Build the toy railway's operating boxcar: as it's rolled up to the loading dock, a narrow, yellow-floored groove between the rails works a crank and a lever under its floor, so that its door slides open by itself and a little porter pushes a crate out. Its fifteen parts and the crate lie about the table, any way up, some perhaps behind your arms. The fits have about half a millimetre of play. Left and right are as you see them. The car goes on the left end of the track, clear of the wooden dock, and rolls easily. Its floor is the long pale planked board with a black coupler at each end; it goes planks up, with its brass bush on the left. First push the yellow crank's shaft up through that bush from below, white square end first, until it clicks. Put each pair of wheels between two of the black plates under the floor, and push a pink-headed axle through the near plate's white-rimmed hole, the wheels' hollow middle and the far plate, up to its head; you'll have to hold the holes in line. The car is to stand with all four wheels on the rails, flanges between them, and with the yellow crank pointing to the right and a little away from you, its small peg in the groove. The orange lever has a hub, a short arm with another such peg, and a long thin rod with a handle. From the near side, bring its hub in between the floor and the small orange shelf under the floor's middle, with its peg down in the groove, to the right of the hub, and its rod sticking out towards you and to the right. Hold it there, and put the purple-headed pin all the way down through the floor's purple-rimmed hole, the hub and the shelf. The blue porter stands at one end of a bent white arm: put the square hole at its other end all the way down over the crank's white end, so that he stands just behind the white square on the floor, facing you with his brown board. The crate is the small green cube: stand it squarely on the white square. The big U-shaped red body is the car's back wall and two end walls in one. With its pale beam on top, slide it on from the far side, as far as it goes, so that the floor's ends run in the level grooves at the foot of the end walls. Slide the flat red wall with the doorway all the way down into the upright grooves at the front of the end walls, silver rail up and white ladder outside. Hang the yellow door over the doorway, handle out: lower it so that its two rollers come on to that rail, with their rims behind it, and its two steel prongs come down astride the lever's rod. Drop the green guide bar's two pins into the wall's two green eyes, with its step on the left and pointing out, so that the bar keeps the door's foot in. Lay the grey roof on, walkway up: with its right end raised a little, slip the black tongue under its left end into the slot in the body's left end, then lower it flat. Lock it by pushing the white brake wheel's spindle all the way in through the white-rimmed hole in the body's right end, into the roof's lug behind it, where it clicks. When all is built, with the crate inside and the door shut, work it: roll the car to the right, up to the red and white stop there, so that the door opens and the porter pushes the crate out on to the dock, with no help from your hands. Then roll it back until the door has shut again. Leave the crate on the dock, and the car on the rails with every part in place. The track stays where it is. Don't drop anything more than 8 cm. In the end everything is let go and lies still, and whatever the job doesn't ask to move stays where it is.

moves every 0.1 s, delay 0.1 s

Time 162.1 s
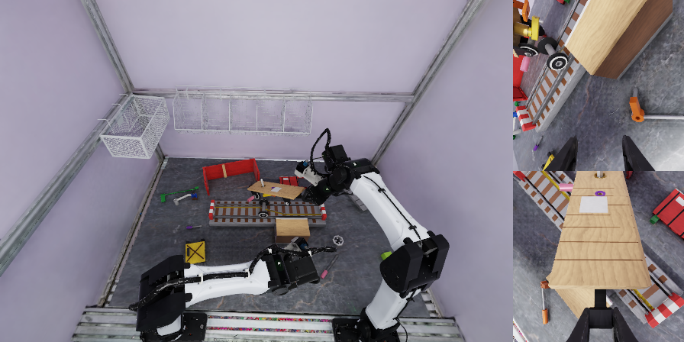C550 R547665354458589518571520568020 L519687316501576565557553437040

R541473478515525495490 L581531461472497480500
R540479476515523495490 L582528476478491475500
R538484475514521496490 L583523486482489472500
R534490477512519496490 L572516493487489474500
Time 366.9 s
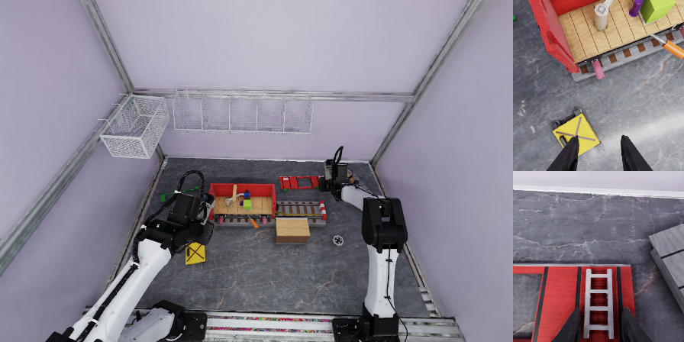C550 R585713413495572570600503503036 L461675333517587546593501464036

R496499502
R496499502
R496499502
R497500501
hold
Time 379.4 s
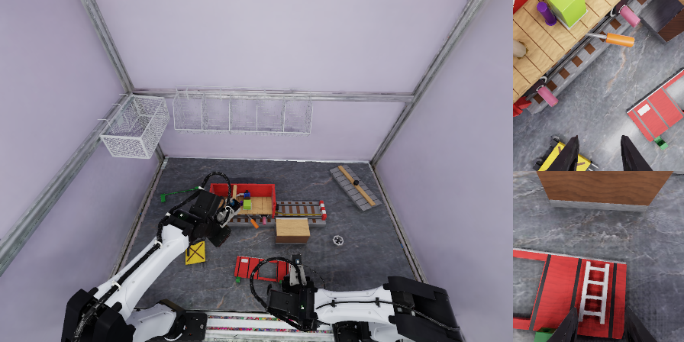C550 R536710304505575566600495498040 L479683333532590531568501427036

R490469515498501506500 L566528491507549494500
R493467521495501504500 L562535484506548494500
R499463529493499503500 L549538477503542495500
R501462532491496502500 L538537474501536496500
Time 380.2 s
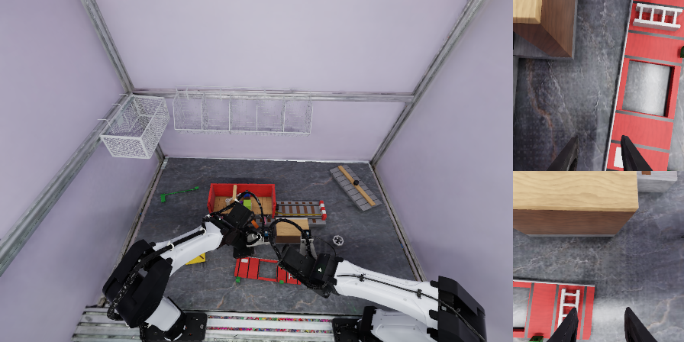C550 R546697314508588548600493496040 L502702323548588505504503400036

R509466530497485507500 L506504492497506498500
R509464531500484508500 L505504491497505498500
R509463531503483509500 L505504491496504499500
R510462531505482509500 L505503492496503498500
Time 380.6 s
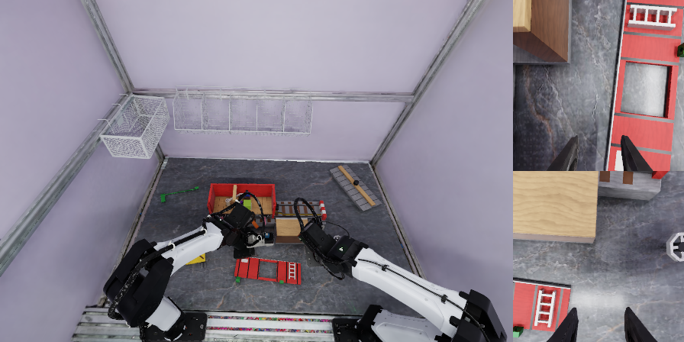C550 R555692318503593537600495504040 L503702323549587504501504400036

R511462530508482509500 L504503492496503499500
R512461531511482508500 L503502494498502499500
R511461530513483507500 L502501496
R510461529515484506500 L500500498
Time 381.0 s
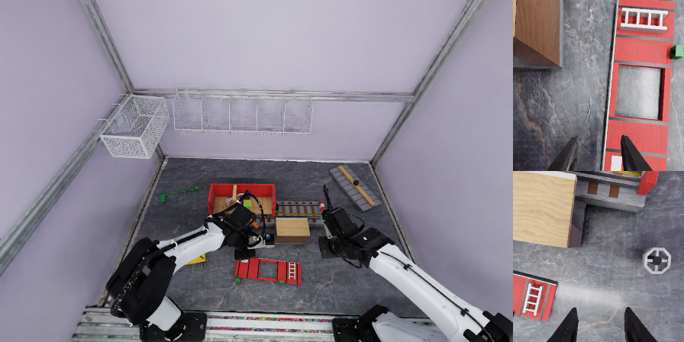C550 R565686322492594533599503515040 L505703321550586500498502400036

R507463528516485505500
R506465527516487504500
R503467526516489503500
R502468525516492503500
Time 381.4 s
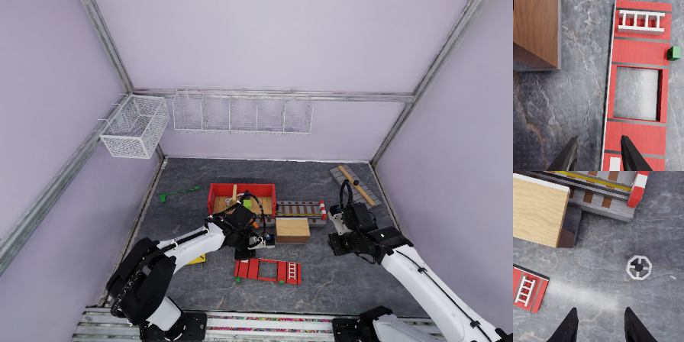C550 R570683324487593534597505524040 L505703321550586500498501400036

R499470524515494503500
R497471524515496503500
R495473524514497502500
R496473524514498502500
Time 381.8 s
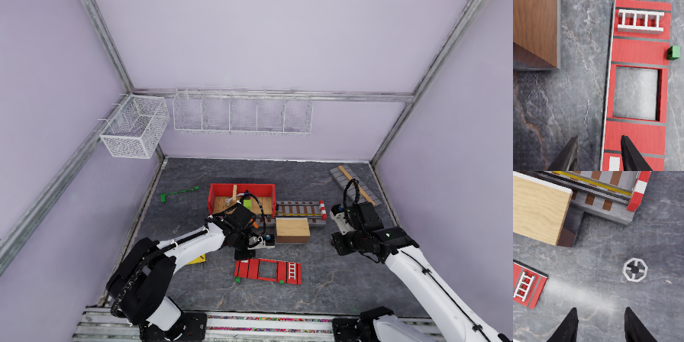C550 R571682324485592535596505529040 L505703321550586500498501400036

R496473524514499502500
R496474524514499502500
R497477522513500502500
R498484517510500502500
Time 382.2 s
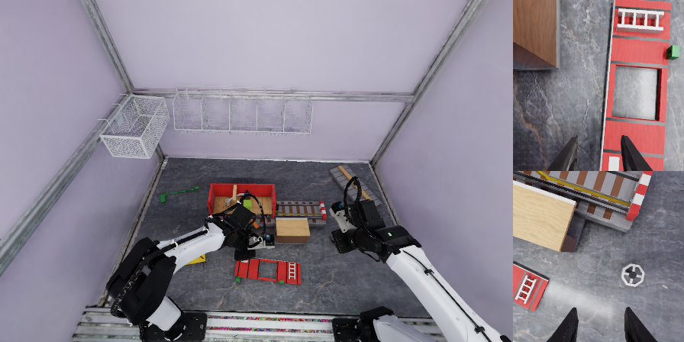C550 R570679326483591539595504531040 L504703321550587500498501400036

R499490512507501501500
R500494508504501501500
R500497504
R500499502
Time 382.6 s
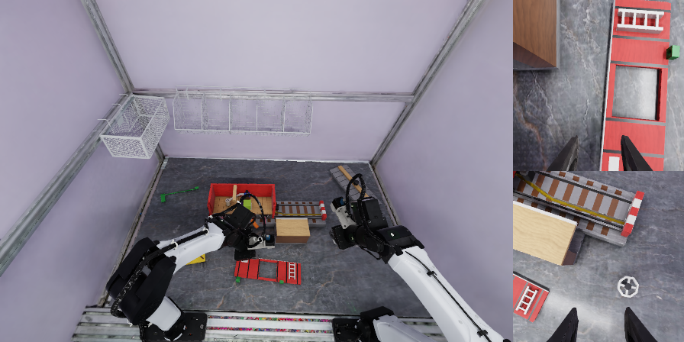C550 R570676330482588545595503531040 L504703321550587500498501400036

hold
hold
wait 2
L504492496500503500500
L508483492499507500500
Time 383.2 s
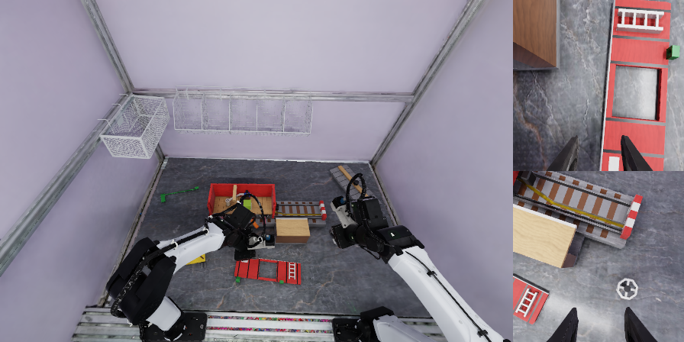C550 R570676330482587546595503531040 L504703321550587500498501400036

L517486495501508499500
L526489501505508497500
L522499500503506498500
L514508498500503500500
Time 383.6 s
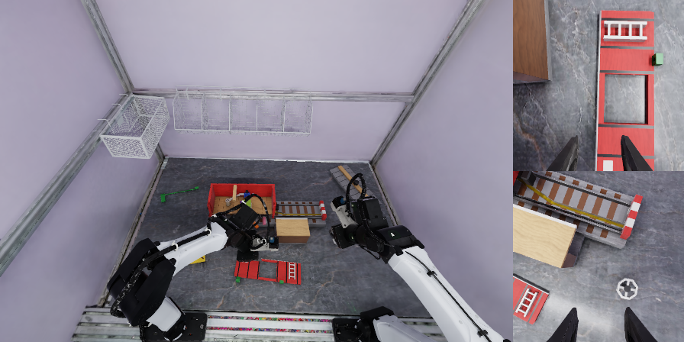C550 R570676330482587546595503531040 L508701318549587496491501400036

L508506502
L507501505
L506498506
L506498505
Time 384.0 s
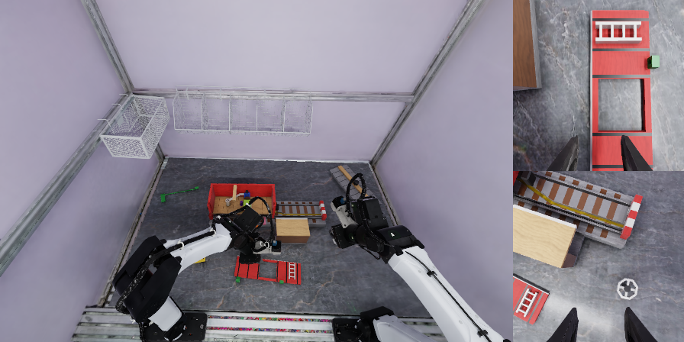C550 R570676330482587546595503531040 L509703316548587494489500401036

L506499505
L506498505
L505498505
L504497505
L503497504
L502499502
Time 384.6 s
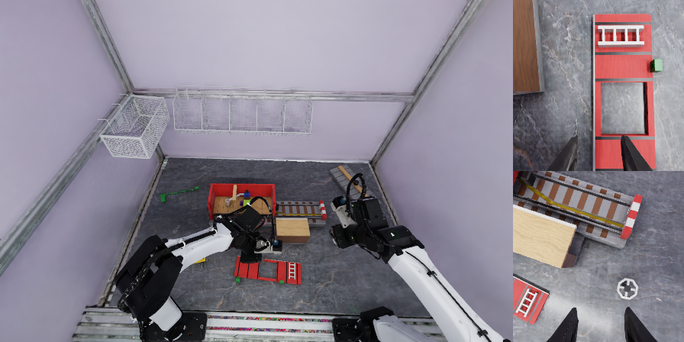C550 R570676330482587546595504530040 L510703317549587495489501401036

hold
hold
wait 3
L508507503502500498510
L516515507503500497510
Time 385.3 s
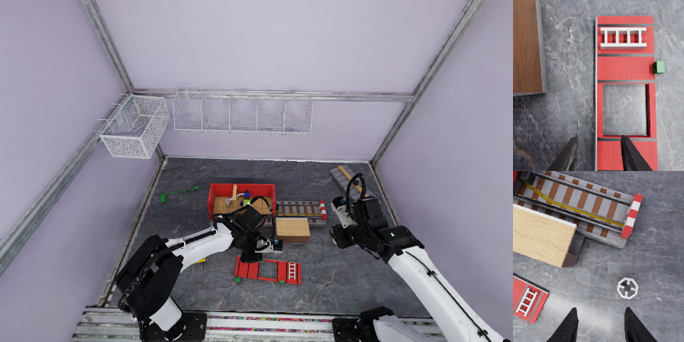C550 R570676330482587546595504530040 L511703318549587496489501401039

L519523504502500497505
L517527501
L510524497500499500500
L504522494498499502500
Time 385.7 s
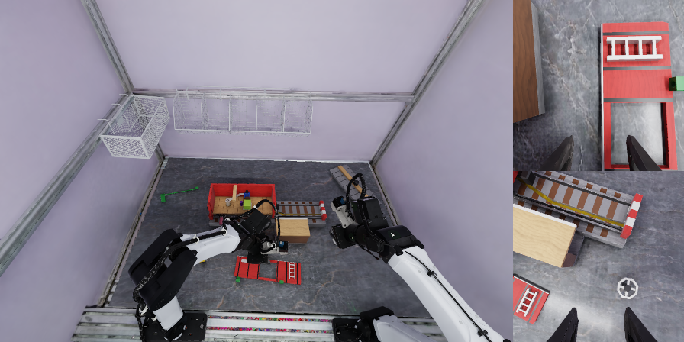C550 R570676330482587546595504530040 L517710319551586496488503401046

L499516494498499502500
L497511495
L495507496
L495506495
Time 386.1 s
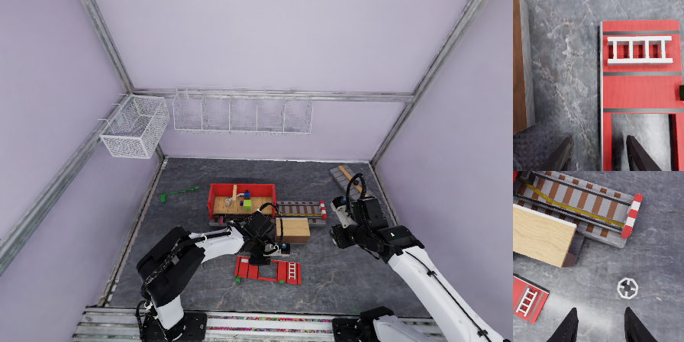C550 R570676330482587546595504530040 L519712318551586496489502401046

L494507494
L494507494
L495506495
L497502498
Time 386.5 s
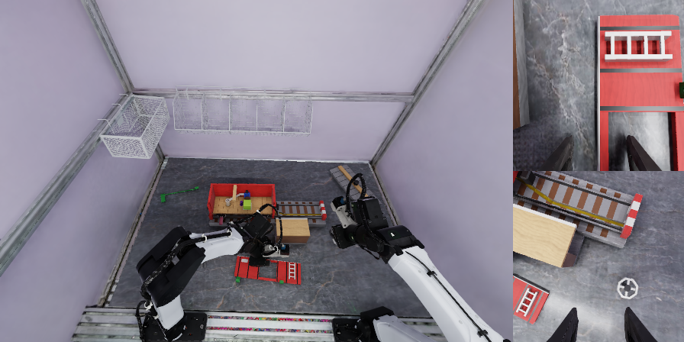C550 R570676330482587546595504530040 L518713317550586496489502401046

hold
hold
hold
L499500500500500500460
L500500500500500500460
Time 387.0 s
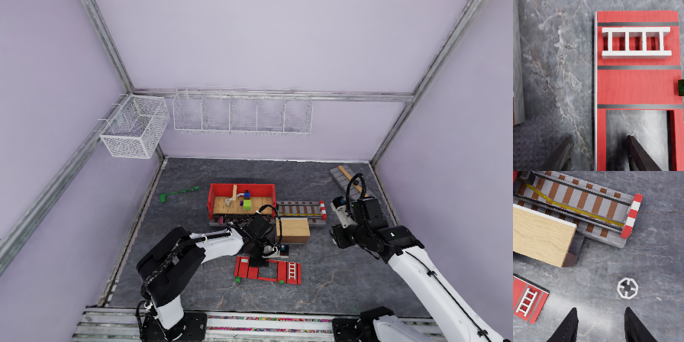C550 R570676330482587546595504530040 L517714317550587495489501401035

L500500500500500500475
L500500500500500500491
L500500500500500500491
L500500500500500500491
L498489497499500501491
L495478495497500502491
L498472497499500501491
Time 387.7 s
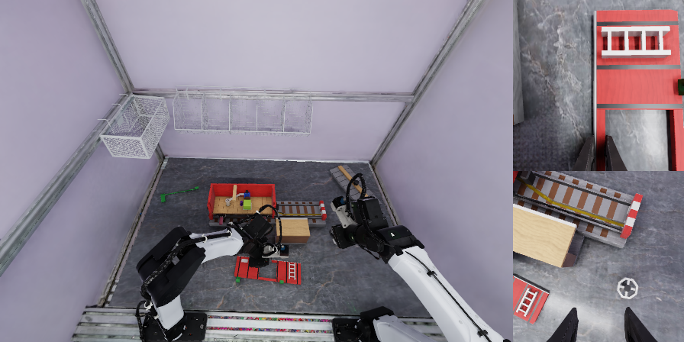C550 R570676330482587546595504530040 L517714317549587495489500401010

L504466503501500499491
L507471506503500497491
L506479505502500497491
L504485503
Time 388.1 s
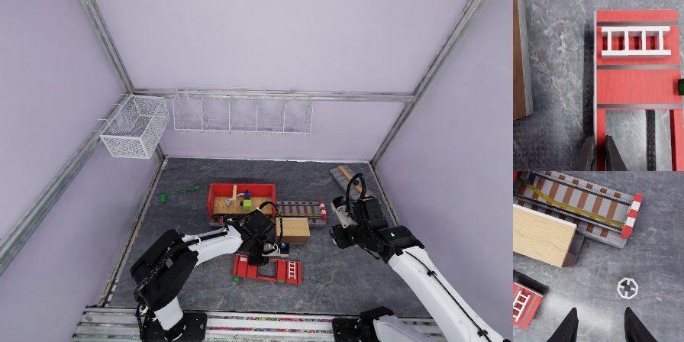C550 R570676330482587546595504530040 L516709316548588494489499401010

L504487503
L505486503502500497491
L506486504502500497491
L505487504502500497491
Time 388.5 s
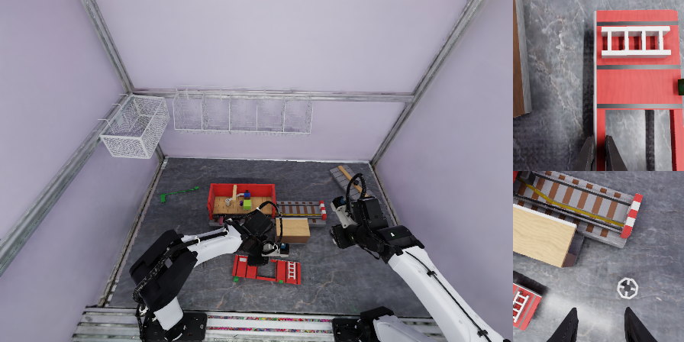C550 R570676330482587546595504530040 L516708316548588494489499401010

L505490504
L502495501
hold
hold
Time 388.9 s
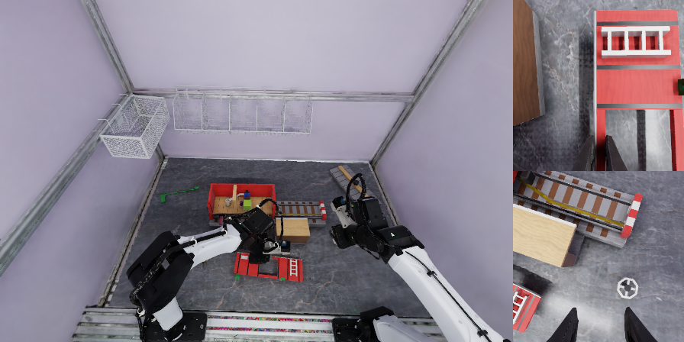C550 R570676330482587546595504530040 L517705317550587496489501401010

hold
hold
R486492520507495507505 L493489497504500499491
R471484539514490514505 L486478495507500498491
R454480559520482522514 L481455507521502494491
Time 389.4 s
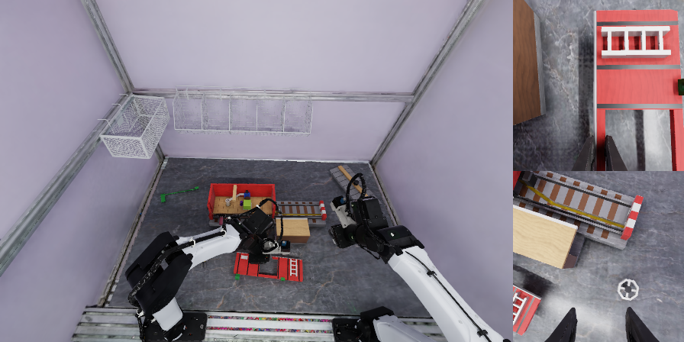C550 R568675332480586547595505532044 L517703317551586497489503401010

R444477572523475526512 L478441520533503492491
R442476573527469528519 L477434535543502492491
R442472571531465529513 L478433546548501493491
R448466562536462529519 L478434550550499495491
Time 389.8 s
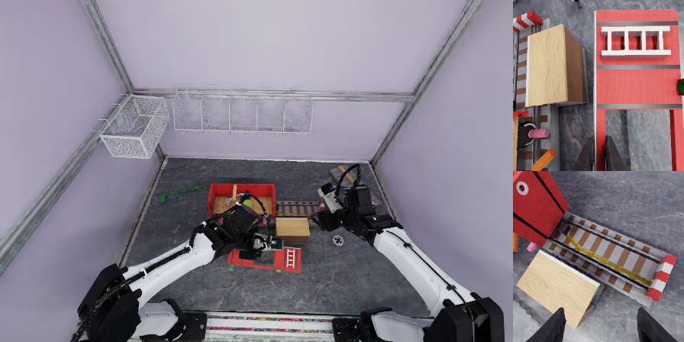C550 R556677350453572551584520550065 L512681322563575521490534407010

R454464554539460528513 L477433552551497497491
R464468540540460525516 L475428551553494499491
R472473529540461523510 L473422550555491499491
R482482515535465519505 L469417547557487499491
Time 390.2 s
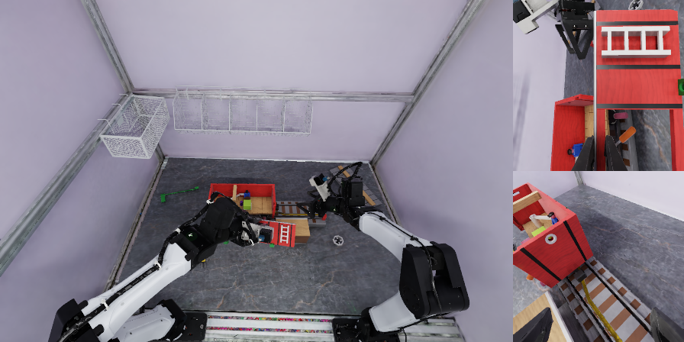C550 R544677367419540544555521581089 L505655337568547556497578438010

R489488507531470515500 L466413545558484499491
R494490502523477511500 L465426542554482501491
R497491501518483508500 L464439539551480502491
R498490501513489505500 L472477534536483503491
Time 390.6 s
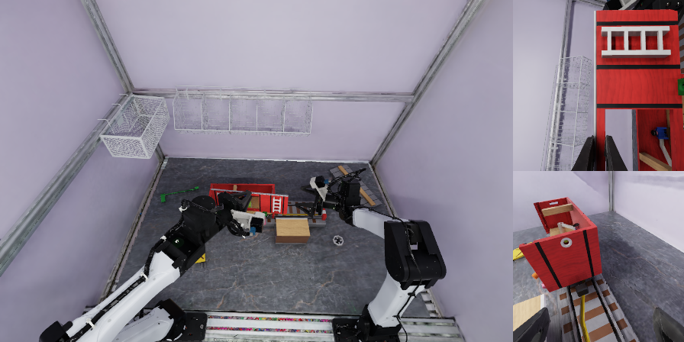C550 R542679368408524532535511593089 L497637347562515577504597477010

R499491501510493503500 L481506529524486504491
R500493502507495502500 L489520522514490503491
R501495503505497502500 L491522516510493502491
R501496504504497502500 L491514511508494501491
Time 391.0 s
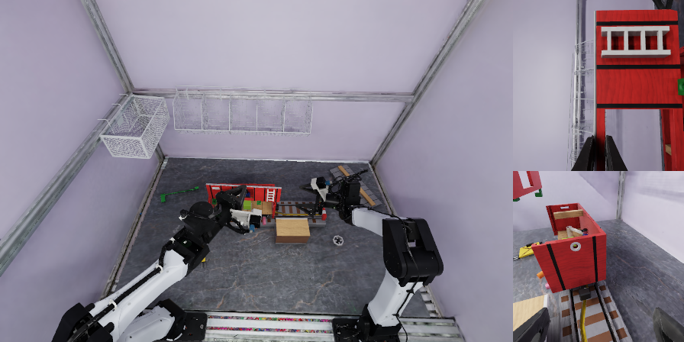C550 R541677367406519528530506595089 L494642354555504583500600495010

R501496504504498501500 L491511508506494500491
R501498504502498501500 L493505507505495500491
R501499502 L493502506505495500491
L493499506505495500491
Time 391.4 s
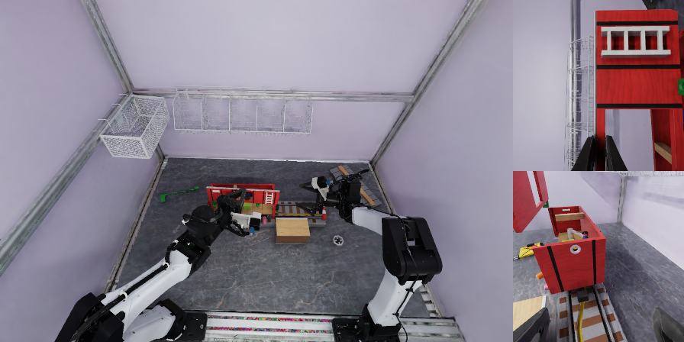C550 R542676368405518527528503596089 L493646355554503584499600497010

L493499506504495499491
L493500506503495500491
L493501506503495500491
L494501505503496500491
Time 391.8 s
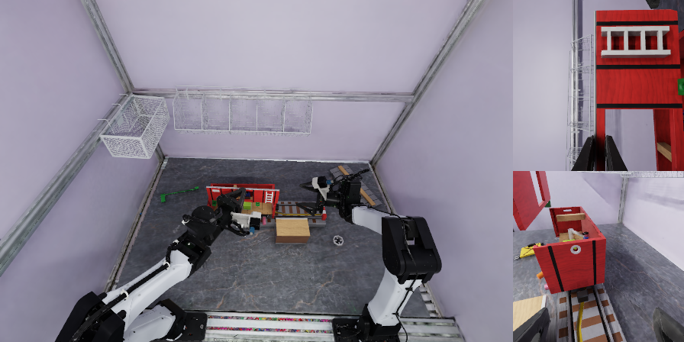C550 R542676368405517526527503596089 L493646356553502585499600498010

L495499503503497499491
L497496502
L499495501
L500497501
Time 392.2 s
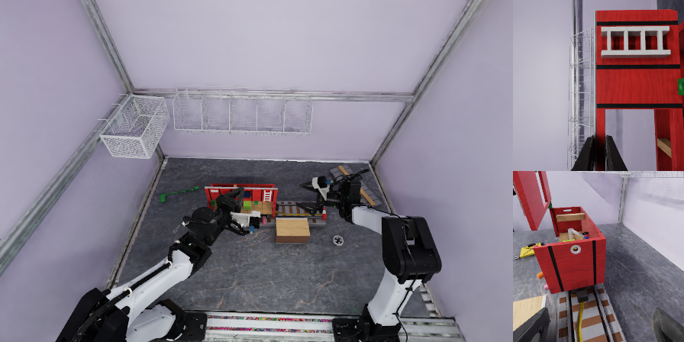C550 R542676368405517526527503596089 L492646357551500586500600500010

hold
hold
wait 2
L500504500501500500491
L499506500502500499491
